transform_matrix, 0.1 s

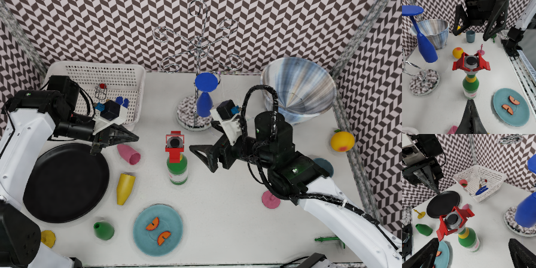R 311 -32 262, 48 79 -37, 79 -58 -20, 94. L 311 145 256, 0 -90 -43, -100 0 0, 0. Camera -12 4 851, 49 -4 -87, -2 -100 3
right matrix: 0.373 0.792 0.483 0.311 0.200 -0.577 0.792 -0.032 0.906 -0.199 -0.374 0.262; gripper: 0.094
left matrix: 0.004 -1.000 0.000 0.311 -0.426 -0.002 -0.905 0.145 0.905 0.004 -0.426 0.256; gripper: 0.000

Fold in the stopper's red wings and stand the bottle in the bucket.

right matrix: 0.168 0.943 0.287 0.306 0.131 -0.310 0.941 -0.025 0.977 -0.121 -0.176 0.269; gripper: 0.095
left matrix: 0.005 -1.000 0.000 0.311 -0.427 -0.003 -0.904 0.145 0.904 0.005 -0.427 0.256
